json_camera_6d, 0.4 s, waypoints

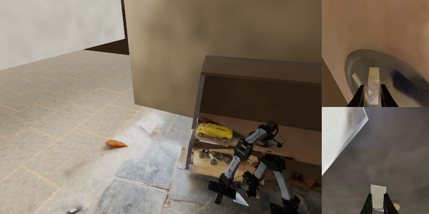R 778 780 1404, 1 85 53, 38 -49 78, 17. L 897 286 1343, 52 48 70, -66 75 -3, 25. Camera 1417, 0 -85 -53
{"right": {"position": [0.778, 0.780, 1.404], "rotation": [-0.925, -0.193, 0.328, 0.381, -0.489, 0.785], "gripper": 0.017}, "left": {"position": [0.897, 0.286, 1.343], "rotation": [0.543, 0.449, -0.710, -0.658, 0.752, -0.028], "gripper": 0.025}}

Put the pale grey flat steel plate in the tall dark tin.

{"right": {"position": [0.781, 0.766, 1.392], "rotation": [-0.920, -0.200, 0.337, 0.392, -0.482, 0.784], "gripper": 0.000}, "left": {"position": [0.897, 0.286, 1.343], "rotation": [0.546, 0.446, -0.709, -0.648, 0.761, -0.020], "gripper": 0.018}}
